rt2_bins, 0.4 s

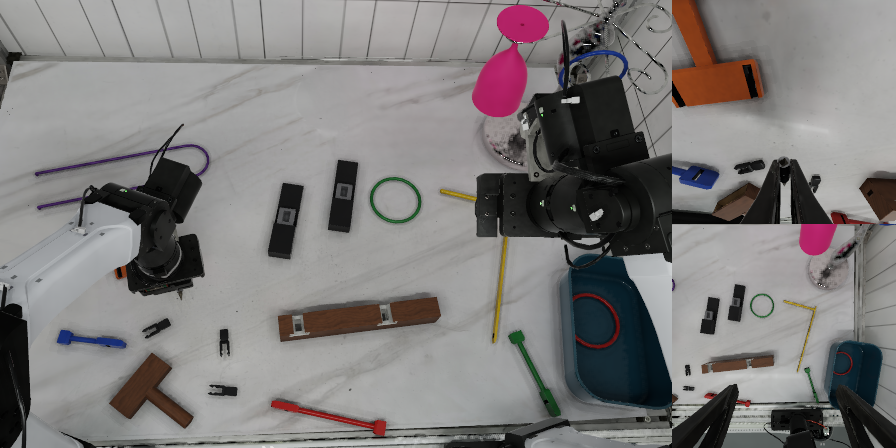R 278 -251 301, 43 -3 -90, -1 -100 2, 92. L 277 196 49, 2 -2 -100, 24 -97 2, 10. Camera 0 11 849, 42 -7 -90, -3 -100 6

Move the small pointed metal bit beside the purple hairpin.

0 128 128 128 128 128 128 0 138 160 135 129 129 72 255
